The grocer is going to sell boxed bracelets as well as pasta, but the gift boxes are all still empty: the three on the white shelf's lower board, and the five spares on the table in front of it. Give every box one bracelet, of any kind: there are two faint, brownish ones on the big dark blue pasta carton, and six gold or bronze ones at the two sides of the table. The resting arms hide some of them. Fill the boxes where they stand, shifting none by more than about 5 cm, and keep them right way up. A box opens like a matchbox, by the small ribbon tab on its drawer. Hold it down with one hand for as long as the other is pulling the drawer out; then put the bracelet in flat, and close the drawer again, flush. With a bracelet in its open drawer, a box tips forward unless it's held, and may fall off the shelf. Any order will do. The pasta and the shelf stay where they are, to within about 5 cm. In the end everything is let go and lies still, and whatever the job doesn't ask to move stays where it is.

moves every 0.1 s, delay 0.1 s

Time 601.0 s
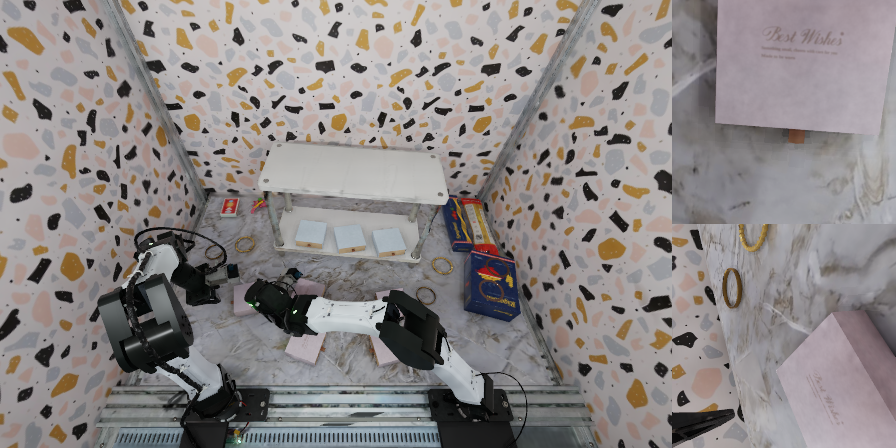C549 R446692349443557559552581473001 L417700348527596511532502405044

R499496503502502502500 L503498498
R499495504502502502500 L503498498
R499496503502502502500 L503498498
R499496503502502502500 L503498498
R499496503502502502500 L503498499
R499496503 L502498500
R500497503 L502499500
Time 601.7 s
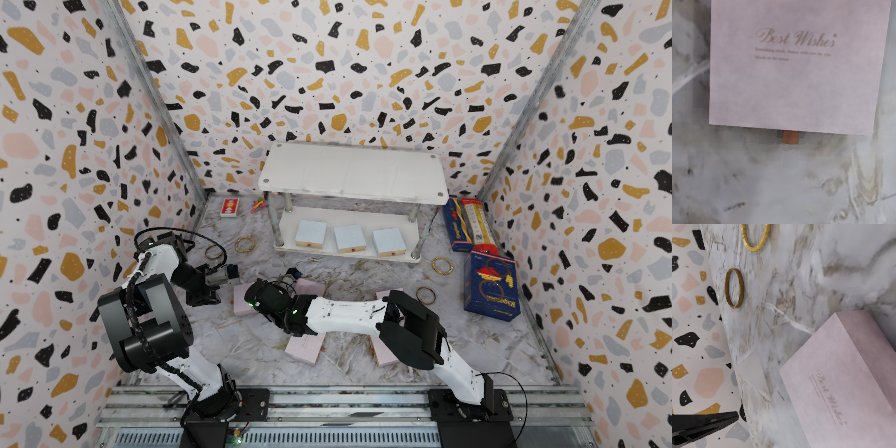C549 R446692349443556560552581473001 L417700348528596510532500405044

R500497503 L502499500
R500497503 L502499500
R500497503 L502499500
R500497503
R500498503
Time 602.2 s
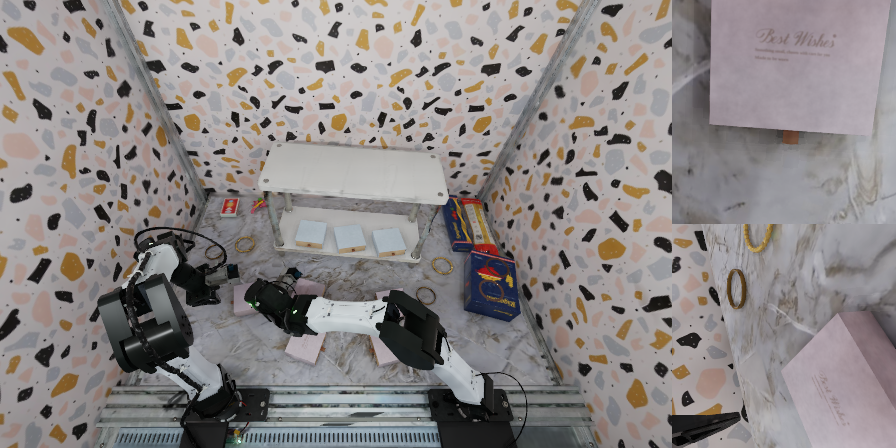C549 R446691349442556560551582473001 L417700348528596510532500405044

R500498502
R500499502
hold
hold
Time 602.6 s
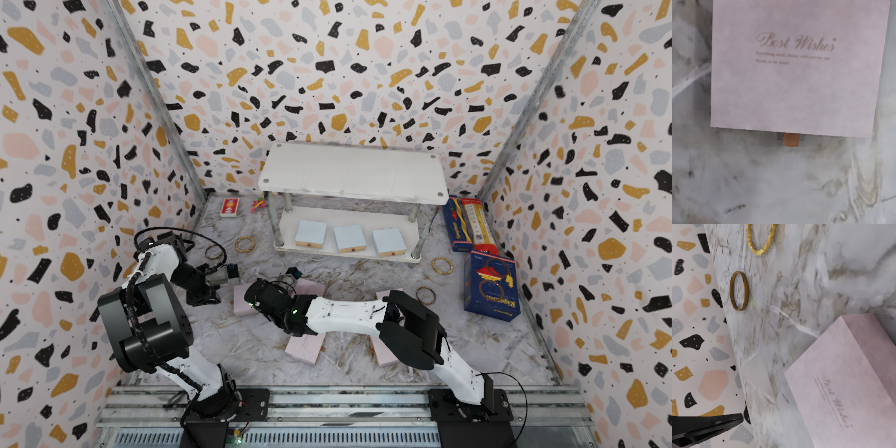C549 R446691349443555561550582473001 L418699348529595510532501405044

hold
R497511500501501502500 L502510505502503501500
R493522499502501504500 L505521510504506502500
R494535498501501503500 L509532510504508502500
R498545495 L513540508502509502500
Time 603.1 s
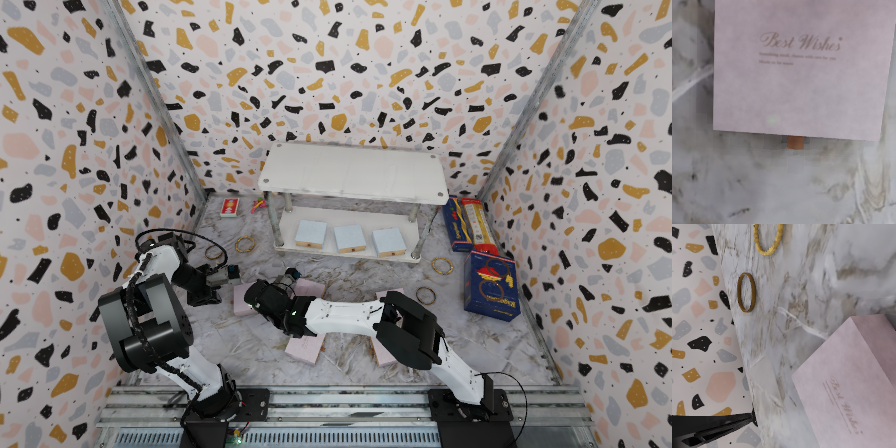C549 R444693350441552562547584474001 L418702349528595511530503405044

R501541496499500499500 L515537507501506501500
R502531498 L515531507501504501500
R507529496497500495500 L514521505500502501500
R513534493495499490500 L513516502499500500500
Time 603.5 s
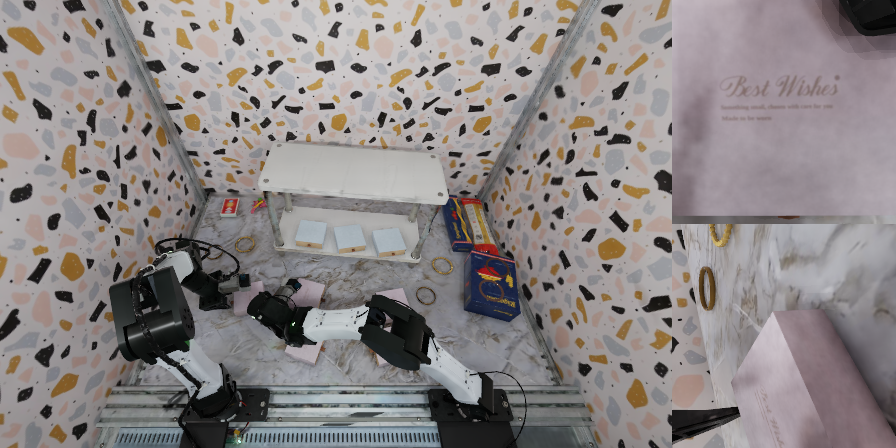C549 R444705349442553562549583474001 L423711349529595509522502403044

R518544490493498486500 L508512500
R523557487492497482500 L506510498
R523557487492497483500 L506509498498499499460
R523556487492497483500 L506508498497500499460
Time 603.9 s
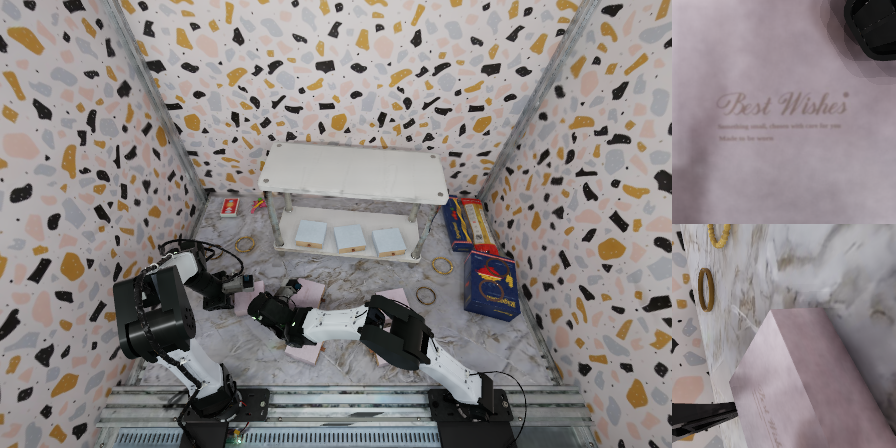C549 R444706349442553562548583474001 L424712350528596509522503403024

R522555487492497483500 L506508499498500499477
R522555487492497483500 L505507499498500499492
R522554487492497483500 L505507499498500499492
R522555487492497483500 L505507499498500499492
R522554487492497483500 L498507495497500499492
R522555487492497483500 L492507492496500499492
R522555487492497483500 L481507489496501499492
R522554487492497483500 L473507486496501499492
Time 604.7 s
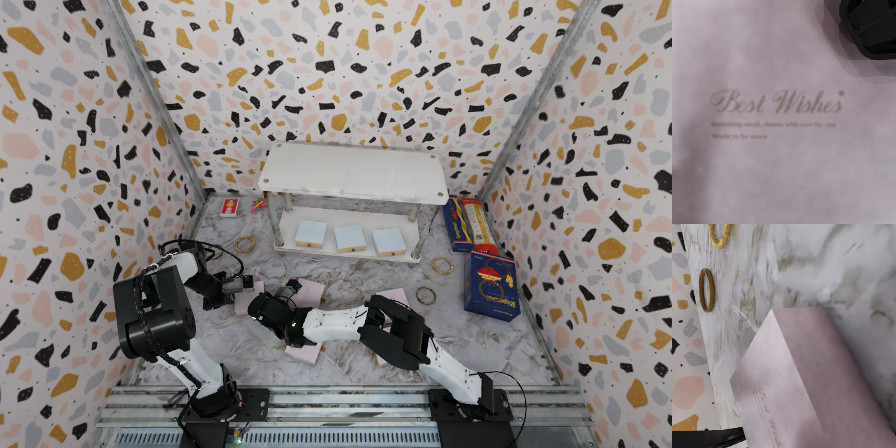C549 R444706349442553562548584474001 L424712349528595509522503403009

R522554487492497483500 L467507484496502499492
R522555487492497483500 L465507484496502499492
R522555487492497483500 L466506484496502499492
R522555487492497483500 L467506485496502499492
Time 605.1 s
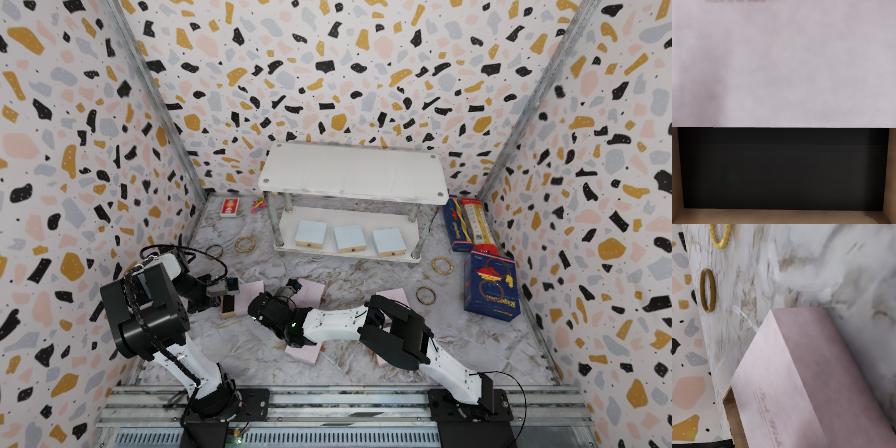C549 R444706349442553562548584474001 L413713347529595510523503403009

R522555487492497483500 L472506487496502500492
R522555487492497483500 L476506490496501500492
R523555486491497483500 L486506491496501500492
R523555487491497482500 L492506493496501501492
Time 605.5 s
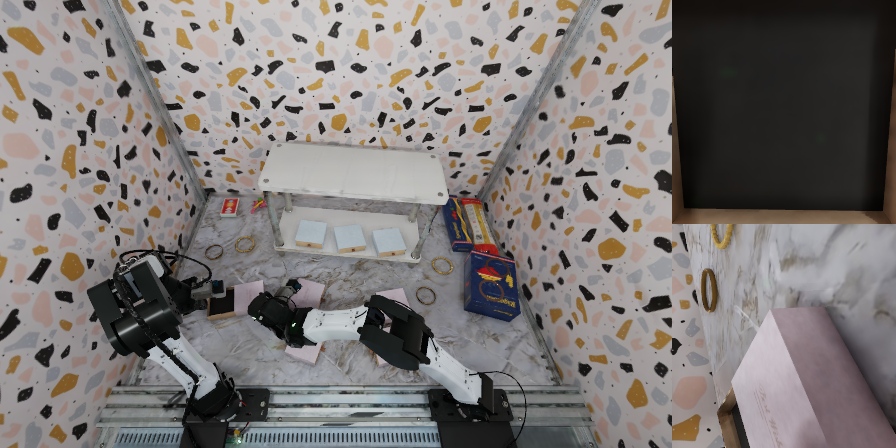C549 R444705349442552562547584474001 L405713345530595510524503403009

R523556487491497482500 L493505493496501502516
R523556487491497482500 L493505493496501502516
R523556487492497482500 L493505493496500502513
R523554487492497483500 L494504494497500502500
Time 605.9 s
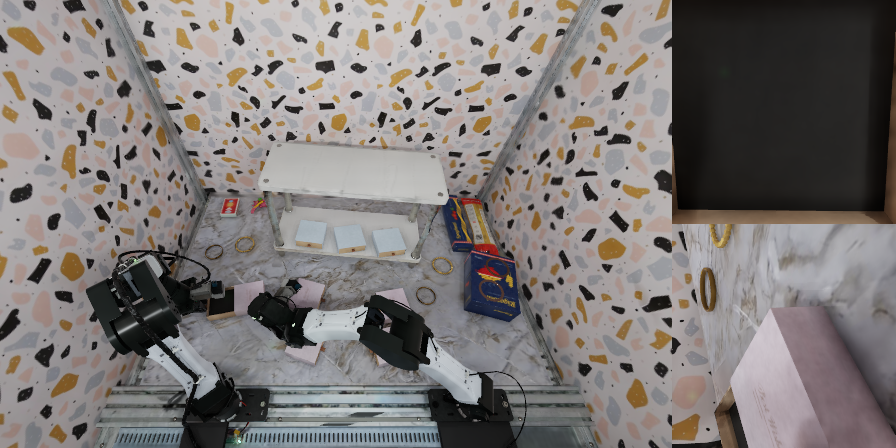C549 R444706349442552562548584474001 L404713345531595509523502403023

R523554487492497483500 L495503494497500502500
R523554487492497483500 L495503494497500502500
R523555487492497482500 L499490492495497500500
R523555487492497482500 L503476490494493498500
R523554487492497483500 L507466500495488498500
R523554487492497483500 L510459510497483499500
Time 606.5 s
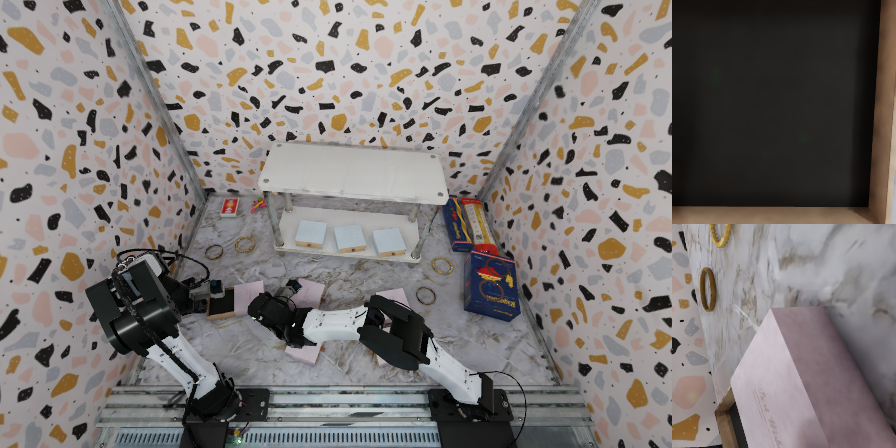C549 R444706349442552562548584474001 L405711344532594507526499403024

R523555487492497482500 L512459517498481499500
R523555487492497482500 L517464524499480499505
R523554487492497483500 L518469528499479499505
R523555487492497483500 L518472532500478499500
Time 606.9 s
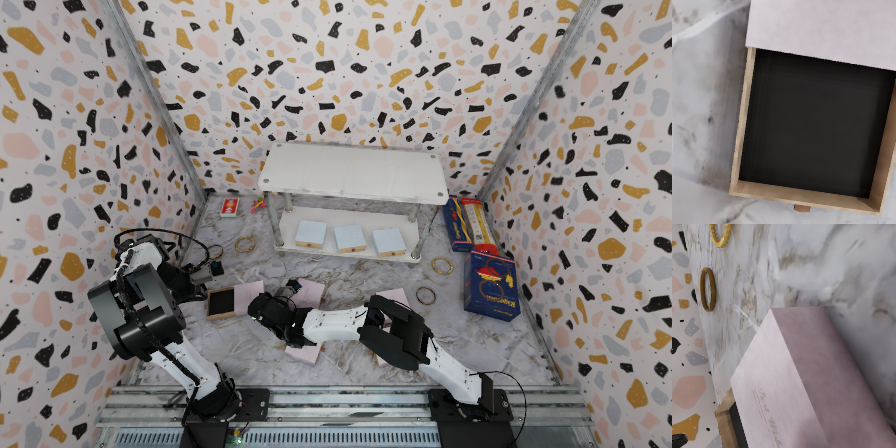C549 R444706349442552562548584474001 L408700350530595512540498409027

R523555487492497482500 L512477525500482500500
R523555487492497482500 L507479529501482500505
R523554487492497482500 L505480533501481500505
R523554487492497482500 L505480541502480501500
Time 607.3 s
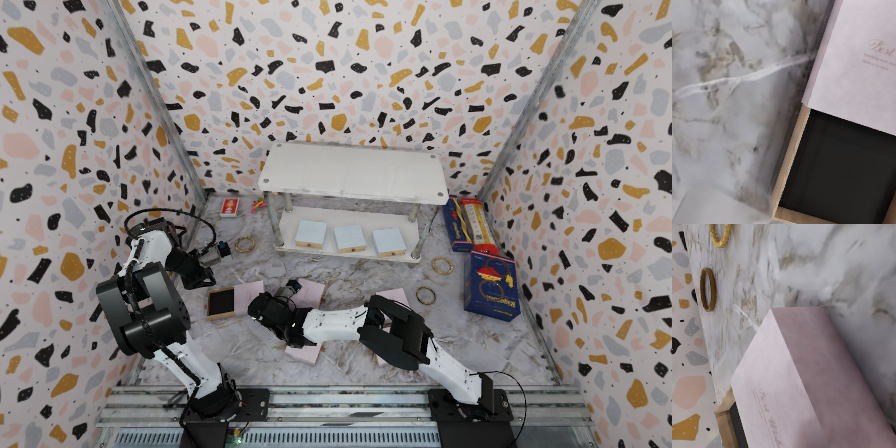C549 R444706349442552562548584474001 L412694359528594517554499416031

R523554487492497482500 L504489533501484500500
R523555487492497482500 L495498532500484499506
R523554487492497482500 L485503535500484500506
R523554487492497482500 L479503544501483501500
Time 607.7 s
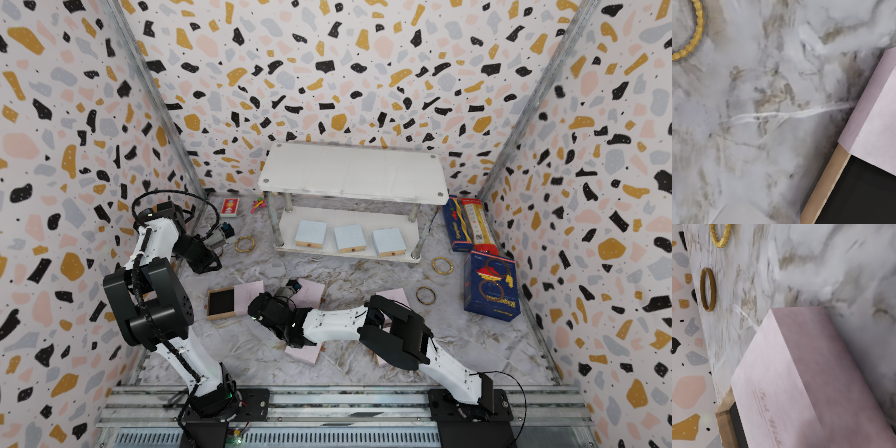C549 R444706349442552562548584474001 L413690371526594522567499425038

R523554487492497482500 L483502536502486501500
R523554487492497482500 L477505533502485502500
R523554487492497482500 L473508530502485502500
R523555487492497482500 L470509532502485502500
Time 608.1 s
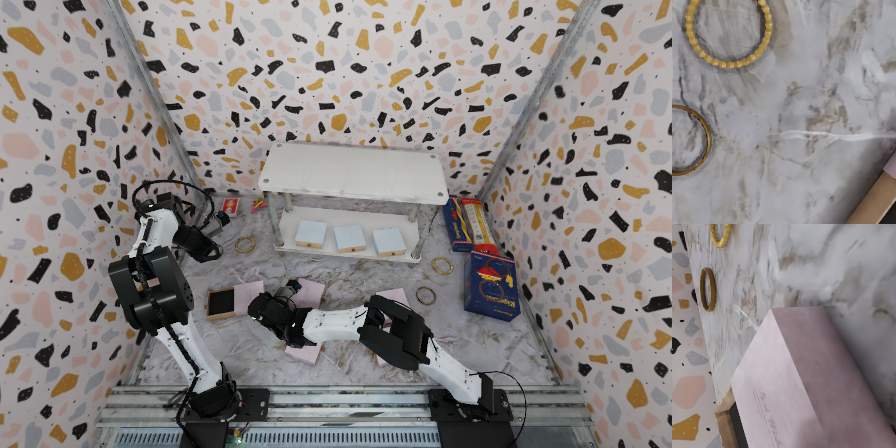C549 R444706349442552562548584474001 L409690380525593526575499433038

R523555487492497482500 L470510529502486502500
R523554487492497482500 L475507521502488503500
R523555487492497482500 L480509518502491503500
R523554487492497482500 L484510515501493503500
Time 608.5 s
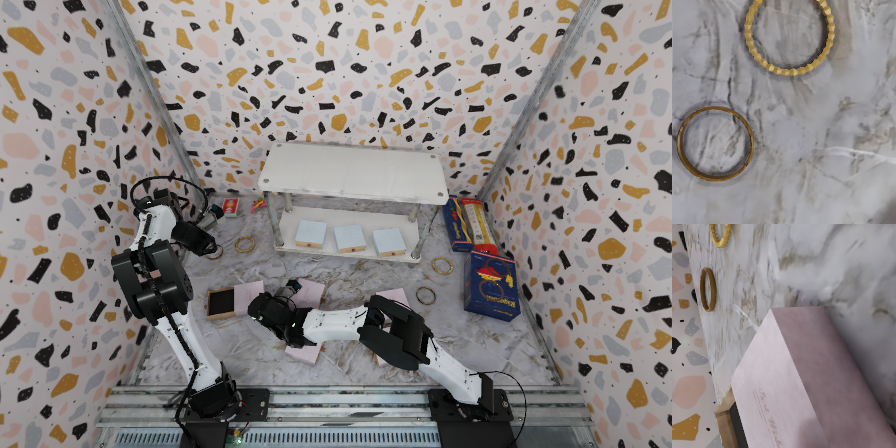C549 R444706349442552562548584474001 L404693386523593528581498442038

R523555487492497482500 L485512516501494503500
R523555487492497482500 L486512515501494504500
R523554487492497482500 L486511514502495504500
R523554487492497483500 L486509514502495504500
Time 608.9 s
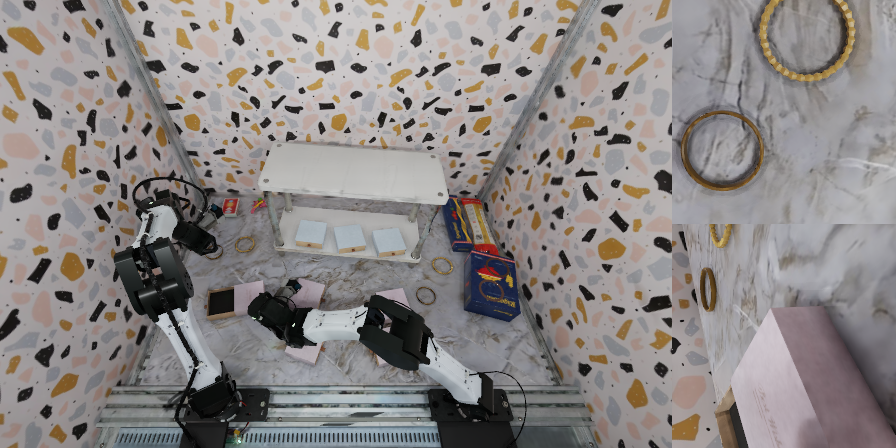C549 R444706349442552562548584474001 L402696389523593528583496445038

R523555487492497482500 L487509514502496504500
R523555487492497482500 L487510514502496504500
R523554487492497482500 L488508513502496504500
R523554487492497482500 L488505511502497504500
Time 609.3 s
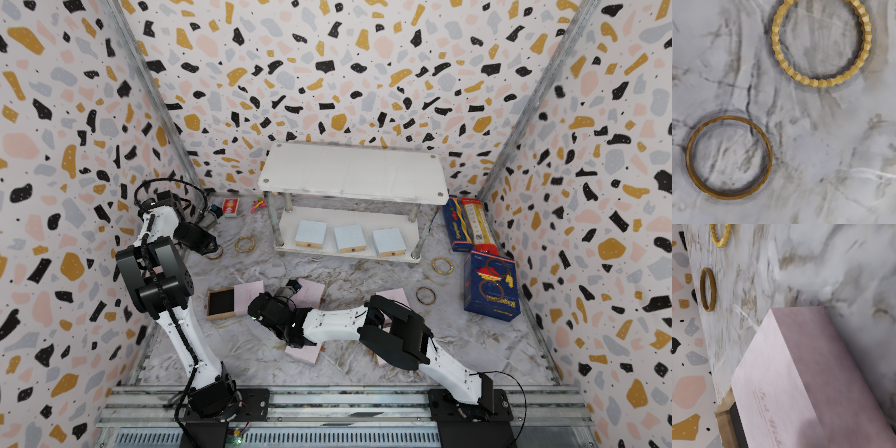C549 R444706349442552562548584474001 L402699390522593529585496447038

R523555487492497482500 L489503510502497504500
R523554487492497483500 L489502509502498505500
R523554487492497482500 L490503508502498504500
R523554487492497482500 L490503508502498504500
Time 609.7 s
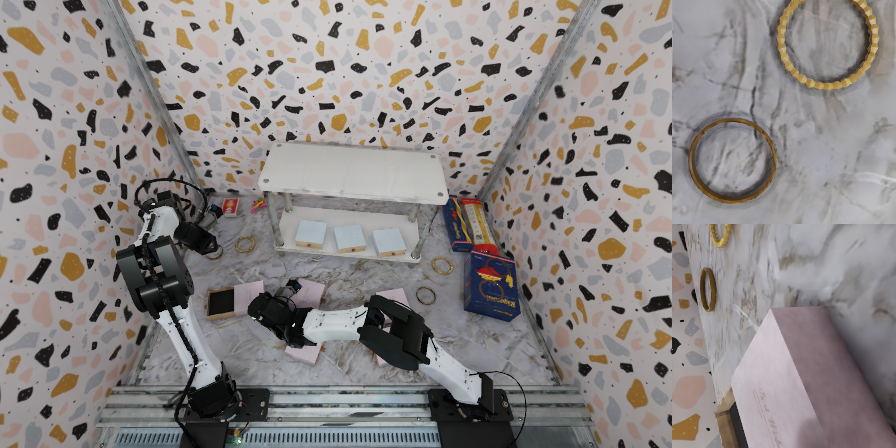C549 R444706349442552562548584474001 L401699391522593529585496447038

R523554487492497482500 L490503508502498504500
R523555487492497482500 L490503508501498504500
R523555487492497482500 L490503507501498504500
R523554487492497482500 L491502506501498504500
R523554487492497482500 L493502505501498503500
R523554487492497482500 L493502505501498503500
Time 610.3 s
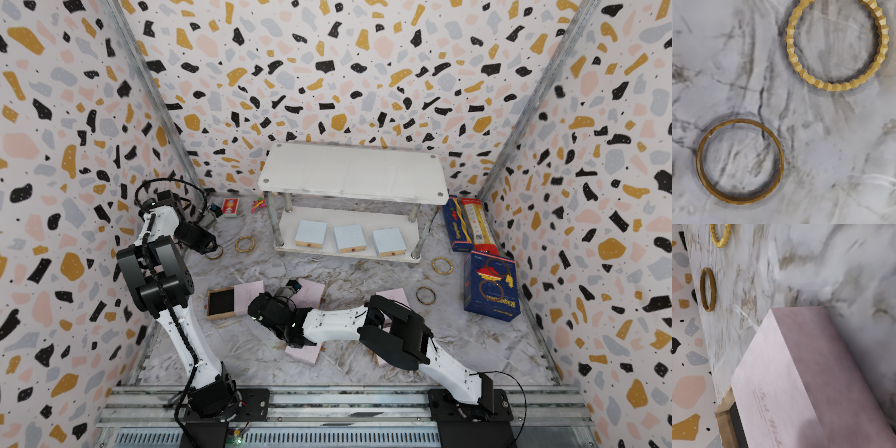C549 R444706349442552562548584474001 L400699392521593530585498448038

R523554487492497482500 L493502505501499503500
R523555487492497482500 L493502504501499503500
R523555487492497482500 L494502504501499503500
R523554487492497482500 L494502504501499503500
R523555487492497482500 L494502504501499503500
R523555487492497482500 L494502504
R523554487492497482500 L494502504
R523554487492497482500 L495502503
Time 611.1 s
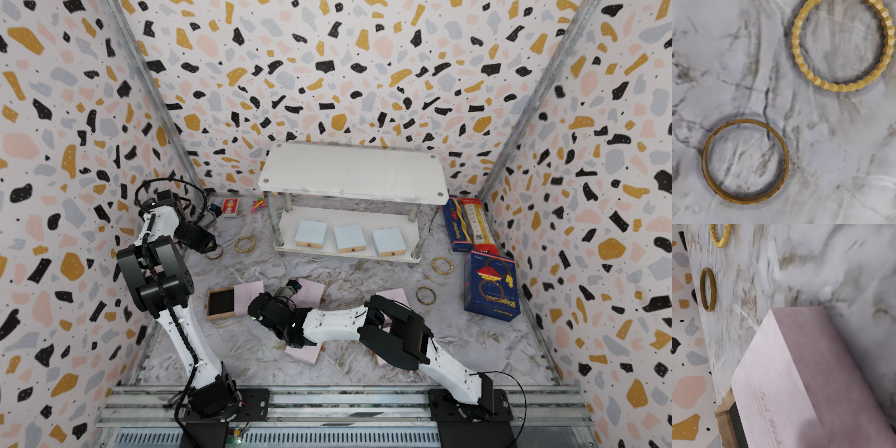C549 R444706349442552562548584474001 L400699392519593530586499448038

R523554487492497483500 L496502502
R523554487492497483500 L496502502
R523554487492497482500 L496502502
R523554487492497482500 L496502502
R523555487492497482500 L496502502
R523554487492497482500 L496502502
R523555487492497482500 L498512509502499502511
R523555487492497482500 L501521516504499503511
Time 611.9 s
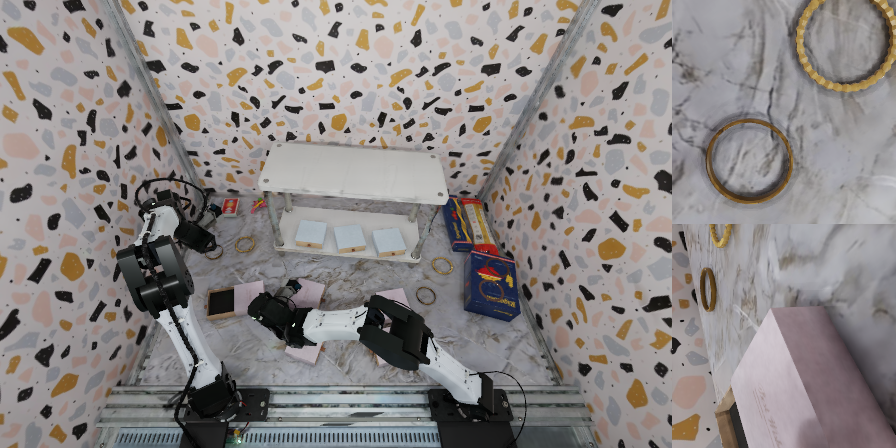C549 R444706349442552562548584474001 L399699393519593531586500448040

R523554487492497482500 L505533515504499502506
R523554487492497482500 L509541511
R523555487492497482500 L509538507
R523554487492497483500 L506532506500500501500
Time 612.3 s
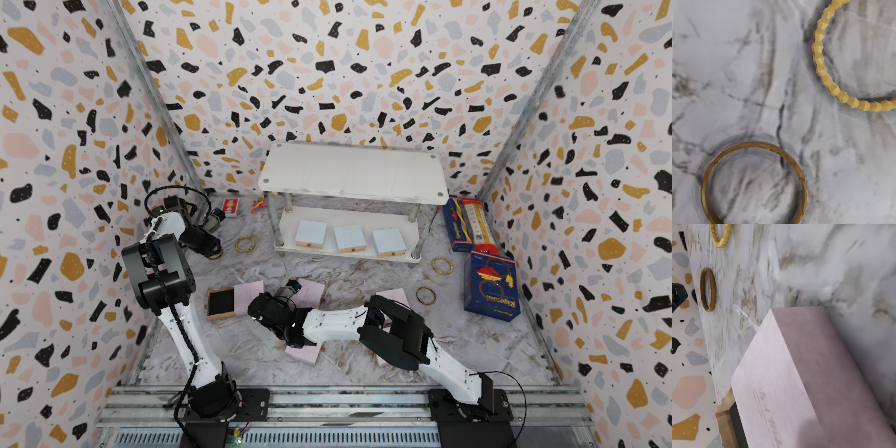C549 R444706349442552562548584474001 L400708395517593533586502449048

R523554487492497482500 L501522505502500503500
R523555487492497482500 L499517504503499505500
R523554487492497482500 L502516500501500503500
R523554487492497482500 L505514498500500501500
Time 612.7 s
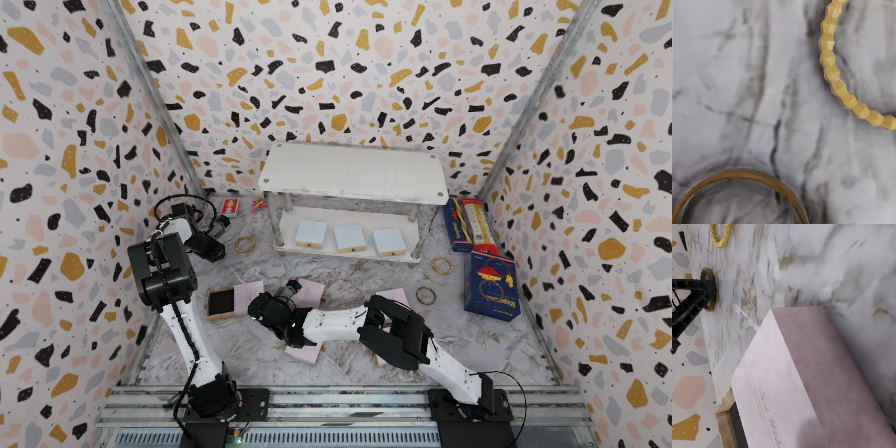C549 R444706349442552562548584474001 L400716396515593533586504450048

R523554487492497482500 L505514496498501500500
R523554487492497482500 L506518494497501500500
R523554487492497482500 L506522493495501500500
R523555487492497482500 L507526492495501499500
R523555487492497482500 L507525492495501499460
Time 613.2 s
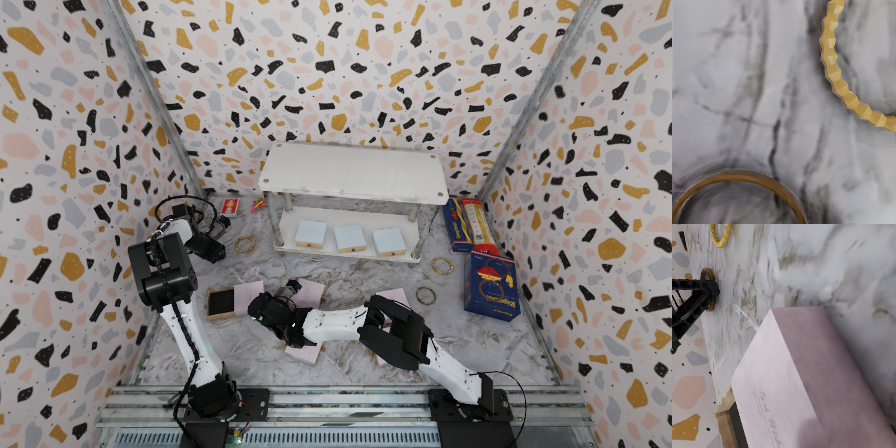C549 R444706349442552562548584474001 L400716396515593534587504450048

R523555487492497482500 L507525492495501499460
R523554487492497482500 L505524492495501500472
R523554487492497482500 L502522491495500502493
R523555487492497482500 L502522491495500502500
